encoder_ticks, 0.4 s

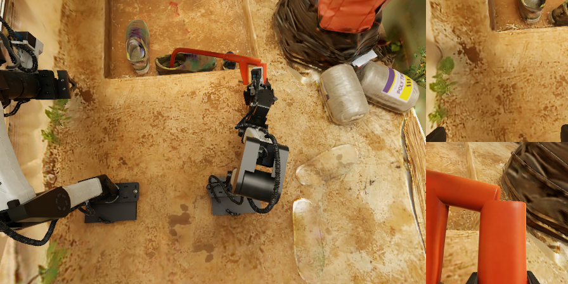R joints -17 82 21 45 0 -23, 369 -345 131, 92 -28 -29, -17 -92 36, 36. L joints 13 77 98 -83 7 12, 279 273 312, 48 -1 -88, -2 -100 0, 94. Camera -36 -118 853, 25 -4 -97, -6 -100 3
1851,2982,2287,2555,2045,1791,36,2192,2926,3159,1105,2124,2189,94

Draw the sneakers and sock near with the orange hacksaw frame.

1855,2975,2347,2584,2057,1874,0,2192,2926,3159,1105,2124,2189,94
